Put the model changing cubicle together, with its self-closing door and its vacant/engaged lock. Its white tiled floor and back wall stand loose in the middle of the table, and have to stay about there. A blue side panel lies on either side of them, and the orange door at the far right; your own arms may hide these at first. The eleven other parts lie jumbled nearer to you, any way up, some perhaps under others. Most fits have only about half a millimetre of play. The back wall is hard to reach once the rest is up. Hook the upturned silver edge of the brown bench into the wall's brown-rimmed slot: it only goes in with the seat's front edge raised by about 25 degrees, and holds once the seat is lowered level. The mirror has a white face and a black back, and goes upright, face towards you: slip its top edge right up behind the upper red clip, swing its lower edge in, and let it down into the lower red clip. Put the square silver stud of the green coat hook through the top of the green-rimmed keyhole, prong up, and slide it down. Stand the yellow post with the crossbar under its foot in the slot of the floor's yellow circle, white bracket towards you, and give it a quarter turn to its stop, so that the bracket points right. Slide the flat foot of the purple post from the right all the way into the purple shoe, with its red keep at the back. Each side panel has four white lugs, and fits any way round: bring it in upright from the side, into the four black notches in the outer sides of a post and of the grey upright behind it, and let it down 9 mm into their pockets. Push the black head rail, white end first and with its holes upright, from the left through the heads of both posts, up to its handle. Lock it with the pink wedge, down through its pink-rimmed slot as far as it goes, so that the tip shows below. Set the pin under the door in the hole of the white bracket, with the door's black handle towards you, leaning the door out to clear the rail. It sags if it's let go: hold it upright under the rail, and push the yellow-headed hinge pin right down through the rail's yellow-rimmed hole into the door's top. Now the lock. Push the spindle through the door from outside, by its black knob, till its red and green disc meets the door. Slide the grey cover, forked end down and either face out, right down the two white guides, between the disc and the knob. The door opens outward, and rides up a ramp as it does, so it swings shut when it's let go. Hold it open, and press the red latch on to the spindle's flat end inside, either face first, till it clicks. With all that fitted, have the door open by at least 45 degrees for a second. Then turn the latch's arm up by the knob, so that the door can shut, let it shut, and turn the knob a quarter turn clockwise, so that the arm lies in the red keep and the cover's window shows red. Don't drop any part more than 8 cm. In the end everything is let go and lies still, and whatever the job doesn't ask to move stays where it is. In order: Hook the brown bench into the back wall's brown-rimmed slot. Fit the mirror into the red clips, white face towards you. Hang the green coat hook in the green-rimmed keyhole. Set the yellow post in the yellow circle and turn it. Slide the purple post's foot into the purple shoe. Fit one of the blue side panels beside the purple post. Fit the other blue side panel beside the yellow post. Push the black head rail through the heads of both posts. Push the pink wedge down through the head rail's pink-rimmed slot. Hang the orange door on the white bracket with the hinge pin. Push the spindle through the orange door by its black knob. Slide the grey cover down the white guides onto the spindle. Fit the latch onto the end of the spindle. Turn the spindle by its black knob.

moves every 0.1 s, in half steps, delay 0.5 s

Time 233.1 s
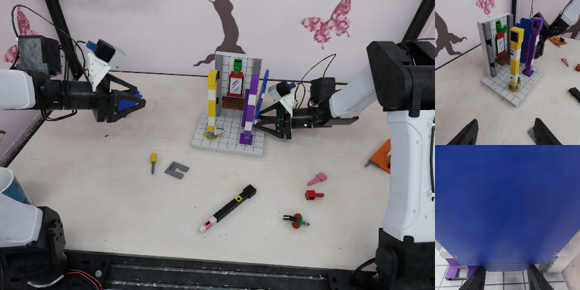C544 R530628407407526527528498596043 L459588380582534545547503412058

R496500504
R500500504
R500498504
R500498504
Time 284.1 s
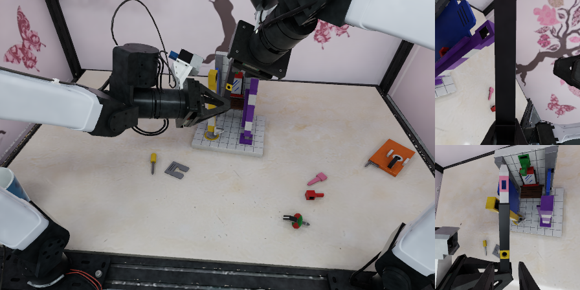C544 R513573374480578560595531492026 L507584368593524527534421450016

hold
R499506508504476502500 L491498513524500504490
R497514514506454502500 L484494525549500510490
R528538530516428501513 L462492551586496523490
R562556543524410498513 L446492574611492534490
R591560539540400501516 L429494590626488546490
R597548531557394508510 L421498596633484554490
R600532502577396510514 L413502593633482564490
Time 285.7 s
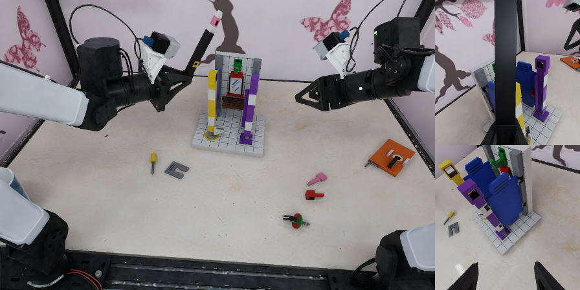C544 R554593382442555560578517561058 L485581390579515560554529421016

R488500479507486508500 L395502540577464590490
R490506479503490510500 L430512527553470568490
R490508479501492510500 L459522519534476548490
R493508483499494508500 L491532509514486525490
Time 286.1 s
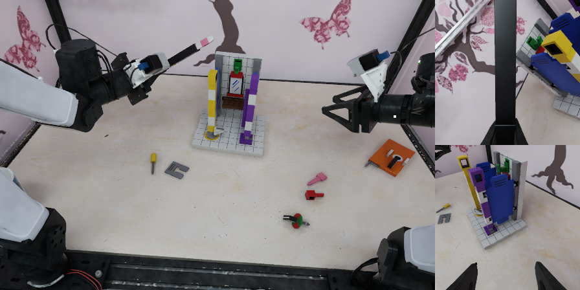C544 R565593379435538566571499571059 L469582399565508576538583459016

R493500488498494506500 L504534506503492512490
R498496494 L506526504498494504490
L500520504
L492516507498494500490
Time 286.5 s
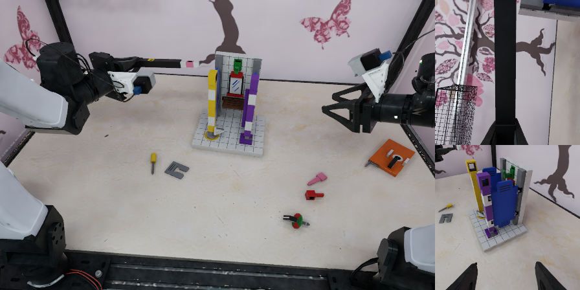C544 R564593379432534565568496573059 L455582404551501586504600497016

L490516507496494500490
L492518507496494500490
L494518504494496498490
L494516504496496498490
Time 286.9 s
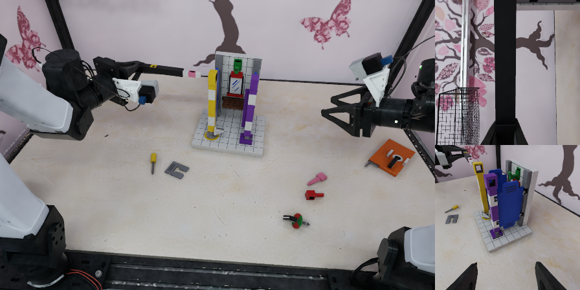C544 R563593377429532563566497575059 L456585404549501587496600501016

R500498504 L496512502
R502498504 L498506502
R502498504
R502498504
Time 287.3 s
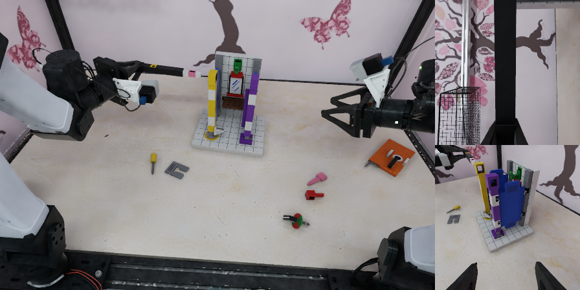C544 R563593376429532562565498576059 L456585405548500588496600502016

R502498504
R502498504
hold
hold
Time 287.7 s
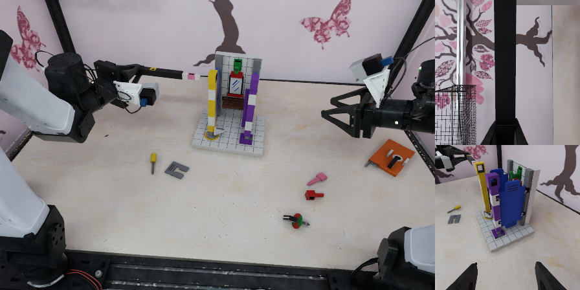C544 R563593376429532562565499576059 L455588405547502588496600500016

hold
R500504502
R500504502 L502500502498498500490
L504500502
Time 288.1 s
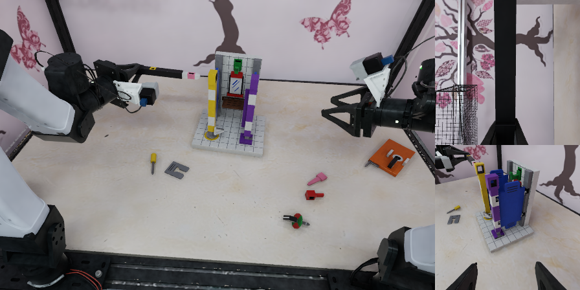C544 R563593377429532562565498576059 L455587405547501588496600501016

L512498503
L520498500
L522498500
L520498498
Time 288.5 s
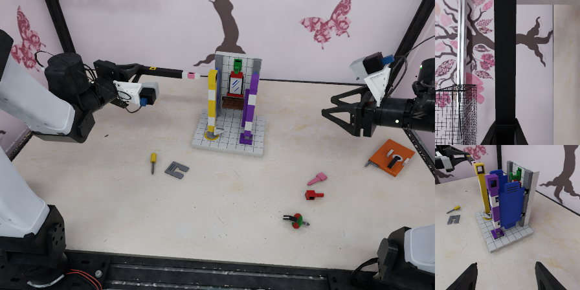C544 R563592377429532562565498576059 L455587405547501588497600500016

L508498501
hold
L498498502
hold
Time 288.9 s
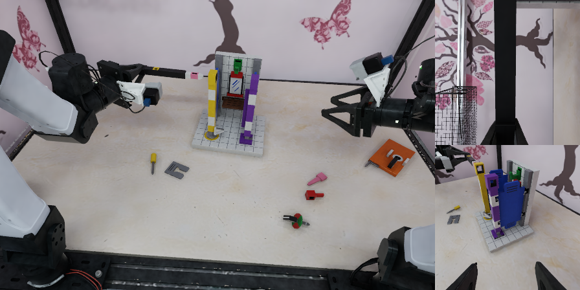C544 R563593377429532562565499576059 L458587405547501588497600500016

hold
L500496500
L500492500
L500490500
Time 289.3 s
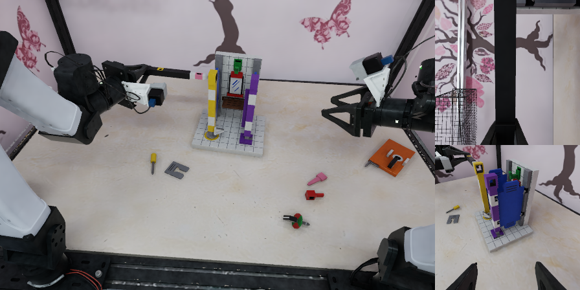C544 R563593377429532563566498575059 L460587405547501588497600500016

L500488500
L500488500
L500492502
L500492502
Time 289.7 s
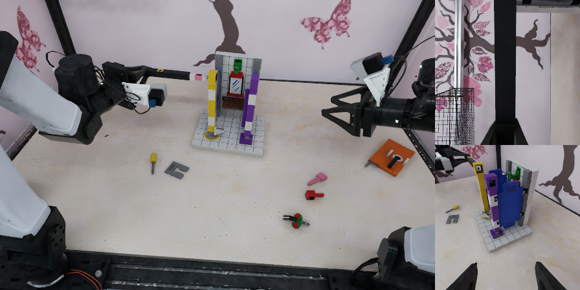C544 R563593377429532563566498575059 L460589405546503589496600498016

L500494502
L500496502
hold
hold
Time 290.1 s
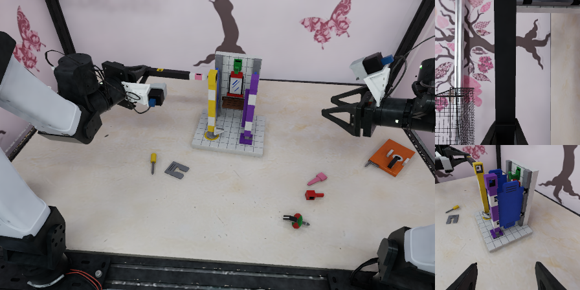C544 R563593377429532563566498575059 L459588405546503589497600498016

hold
L502498500
L504500502
L512500499
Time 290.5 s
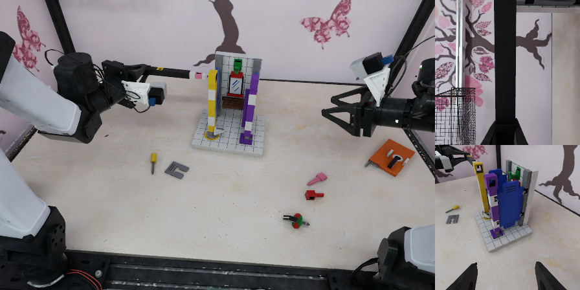C544 R563593377429532563566498575059 L460587405546502589497600499016

L518500499500498500490
L526500496
L526500498
L528500498
L530500498
L528502496
L522504496500498500490
L510504499
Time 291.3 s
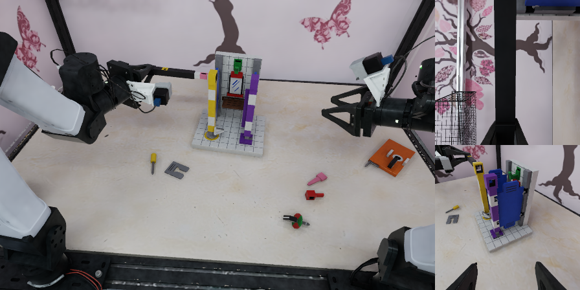C544 R563593377429532563566498575059 L463587404547502588497600499016

hold
L498504502
hold
hold
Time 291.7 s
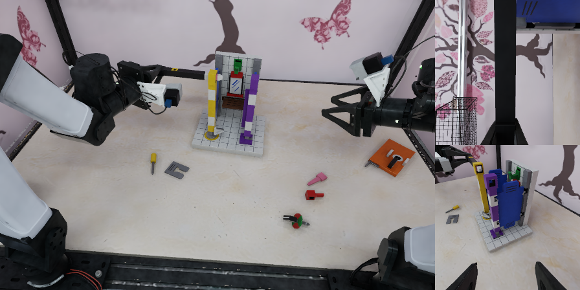C544 R563593377429532563566498575059 L469587403547502588497600500016

hold
hold
hold
hold
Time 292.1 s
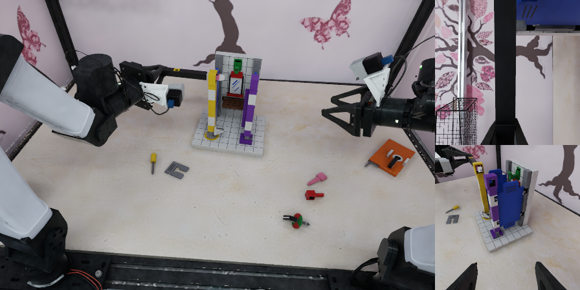C544 R563593377429532563566498575059 L470587403547502588497600500016

hold
hold
hold
hold
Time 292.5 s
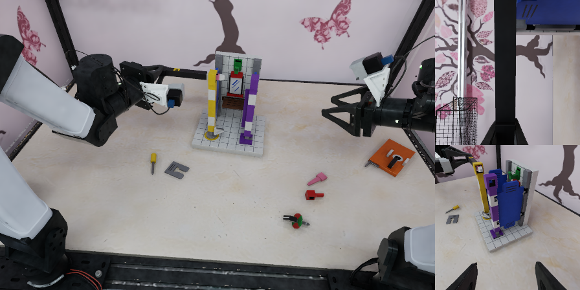C544 R563593377429532563566498575059 L470587403546502589497600500016

hold
hold
hold
L502502500
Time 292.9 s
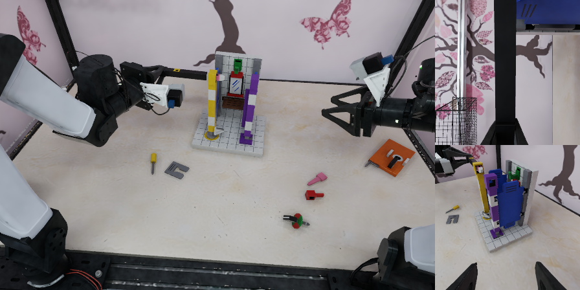C544 R563593377429532563566498575059 L470587403546502589497600500016

L504502500
L510502499
L512500499
L516498499498498500490
L518496501
L526498500
L532498500
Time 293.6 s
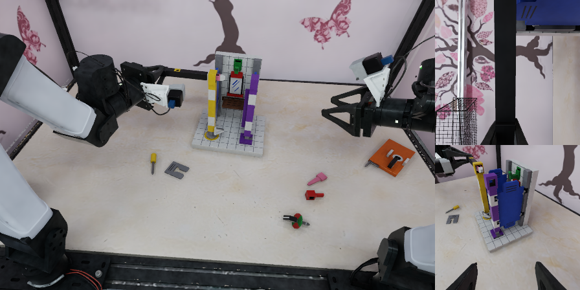C544 R563593377429532563566498575059 L470587403546502589497600500016

L534500499
L532500502
L530498502
L528500502
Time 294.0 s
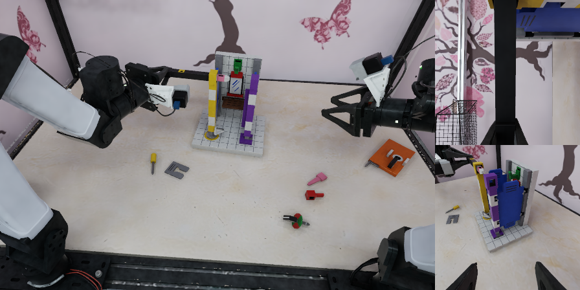C544 R563593377429532563566498575059 L474587402546502589497600500016

L522500502498498500490
L518500501
L508500503
L502500504
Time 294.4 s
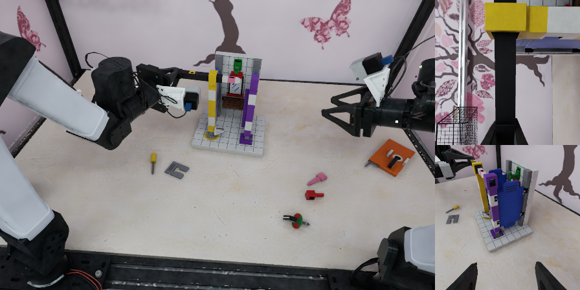C544 R563593377429532563566498575059 L480587401547502588496600500016

L500500506
L500500504
L500498504
L500498504
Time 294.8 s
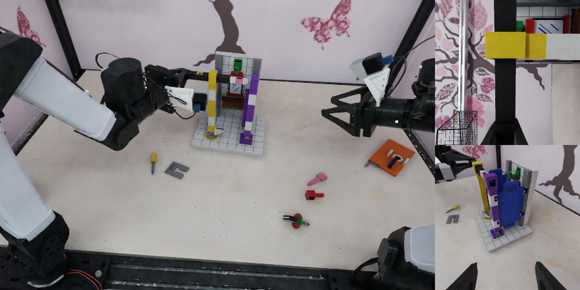C544 R563593377429532563566498575059 L484587400547502588496600500016

hold
hold
hold
hold
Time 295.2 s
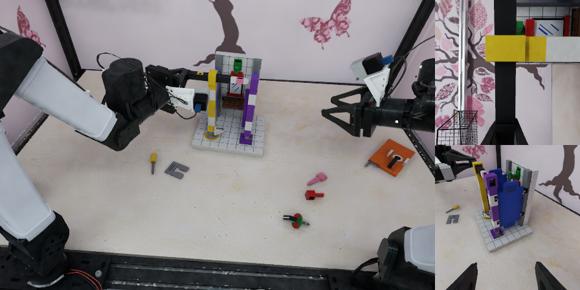C544 R563593377429532563566498575059 L484587400547502588496600500016

hold
L502500500
L506500500
L512500499
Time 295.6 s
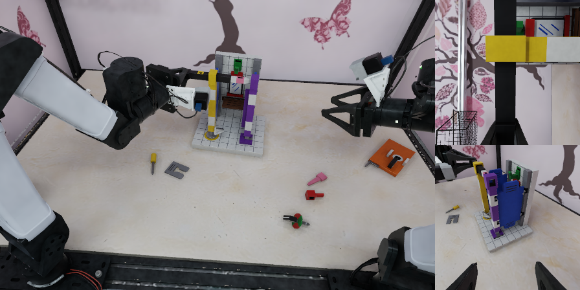C544 R563593377429532563566498575059 L484587401547502588496600499016

L516500499
L522500498
L526500498500498498490
L530500498
L532500496
L532500498
L528500498
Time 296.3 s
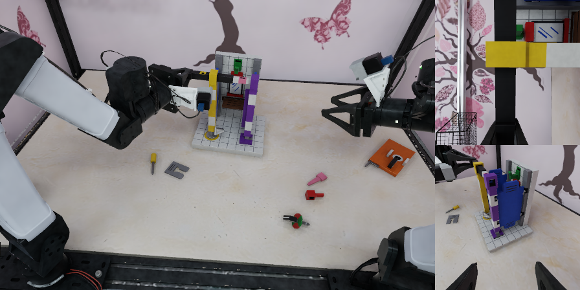C544 R563593377429532563566498575059 L486587401547503588496600499016

L520500498
L516500499
L512500499502500498490
L512500499
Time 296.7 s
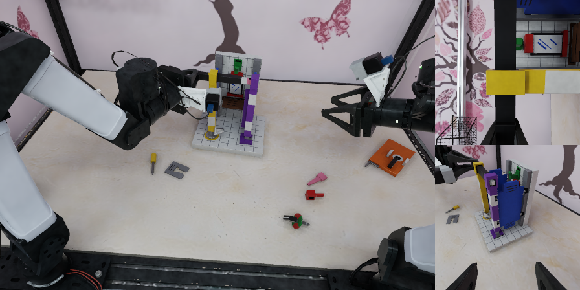C544 R563593377429532563566498575059 L491587400547503588496600499016

L510500499
L506500500
hold
hold
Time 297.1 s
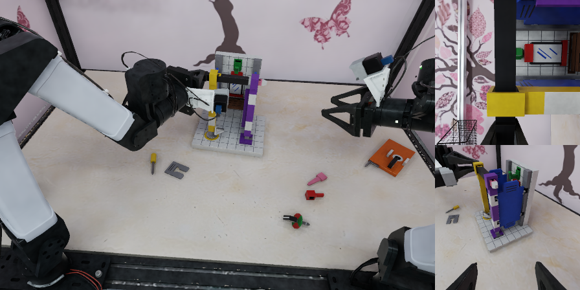C544 R563593377429532563566498575059 L495587399546503589496600499016

hold
L502500500502500498514
L502500500502500498511
L500500500500500500509
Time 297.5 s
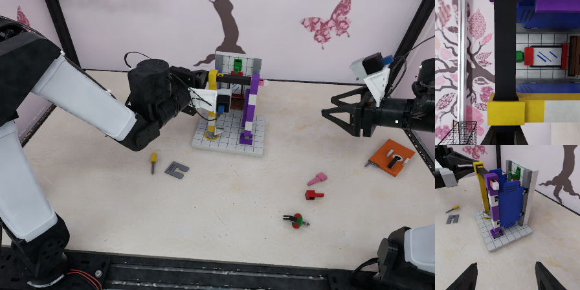C544 R563593377429532563566498575059 L496587399547503588496600499016

hold
L500496500
L500496500
L495496492
L489498487
L480498471
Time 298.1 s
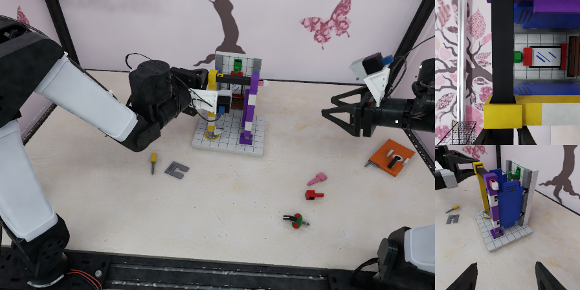C544 R563593377429532563566498575059 L496588399547503588496600499026

L471498456
L465498442
L467498440
L477502458
L484506475
L489510489
L491512491
L491512491
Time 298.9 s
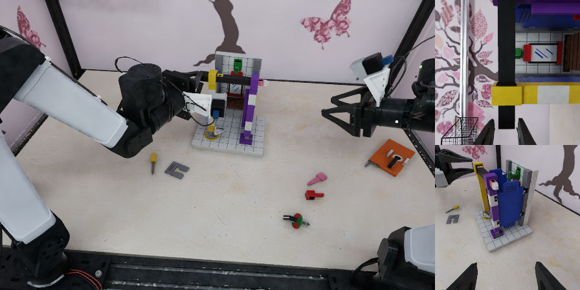C544 R563593377429532563566498575059 L493587393547502588496600499026

L491512491
L493510492
L496504494
hold
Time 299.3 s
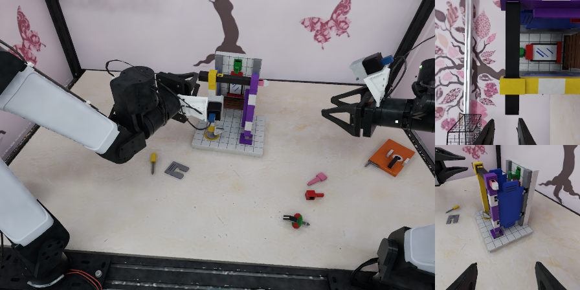C544 R563593377429532563566498575059 L491585390547501588497600500026

hold
hold
L502504500
L502504500
